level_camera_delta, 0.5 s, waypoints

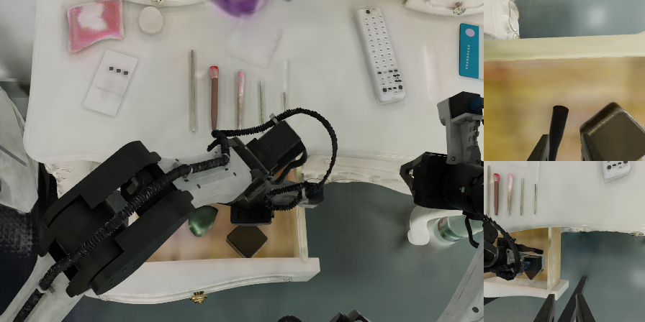R 319 716 254, -26 85 47, 96 28 3, 18. L 136 948 265, 29 96 3, -1 3 -100, 26. Camera 895, 10 93 34, 99 -11 0

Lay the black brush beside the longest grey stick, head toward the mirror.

R500500500500499499501 L459505515516494514501
